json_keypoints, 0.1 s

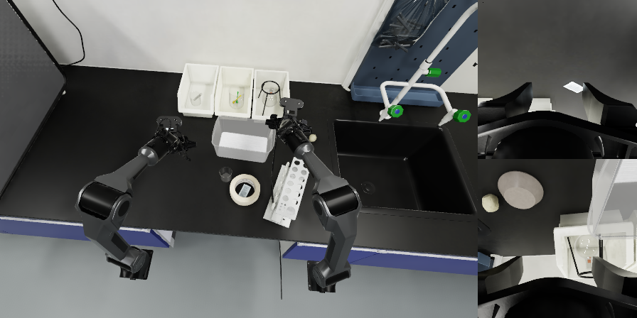R 518 -182 154, 71 -12 -69, 16 99 -1, 82. L 415 248 105, 56 15 -82, -14 99 8, 61. Camera -98 -20 922, 50 2 -87, 6 -100 2
{"right": {"points": [432.4, -167.5, 237.2, 509.3, -232.4, 154.3, 526.0, -131.7, 153.8]}, "left": {"points": [347.8, 230.6, 203.2, 409.1, 288.4, 108.6, 420.8, 208.1, 102.1]}}

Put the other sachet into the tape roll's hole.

{"right": {"points": [432.2, -167.6, 237.0, 509.1, -233.0, 154.1, 526.0, -131.5, 153.7]}, "left": {"points": [385.6, 234.1, 186.4, 446.3, 301.7, 98.0, 467.9, 223.0, 90.6]}}
